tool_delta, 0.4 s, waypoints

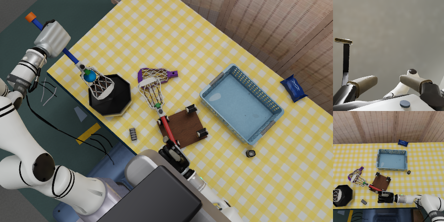R 6 862 85, -21 -93 29, -49 36 79, 33, tips -10 73 129, -9 129 136, -15 89 80, -33 88 75, -52 93 72. L -403 847 462, -47 78 42, 66 -1 75, 16, tips -7 80 127, -5 122 135, 5 90 80, 22 91 75, 41 97 72. Camera 1110, 0 97 23, 100 0 0

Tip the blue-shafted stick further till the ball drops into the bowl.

R500500500500500500505t500500500i500500500r500500500 L495522474488512509484t500500500i500500500
